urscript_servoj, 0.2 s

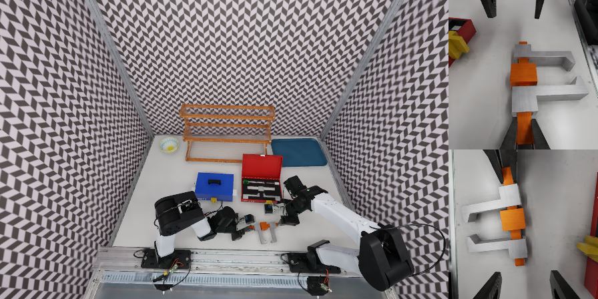R joints 22 69 38 -52 -19 -69, 163 -180 71, -3 35 -93, 100 4 -1, 52. L joints -62 108 23 53 16 11, 134 -55 18, 12 -85 -51, -99 -14 0, 14. Camera -139 46 908, 64 3 -77, 3 -100 -1
servoj([0.3784, 1.2108, 0.6698, -0.9026, -0.3391, -1.2090]) # right
rq_move(113) # right
servoj([-1.0903, 1.8833, 0.3968, 0.9226, 0.2811, 0.1935]) # left
rq_move(217) # left

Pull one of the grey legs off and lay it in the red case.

servoj([0.3700, 1.1871, 0.6405, -0.9094, -0.3967, -1.3391]) # right
rq_move(109) # right
rq_move(254) # left
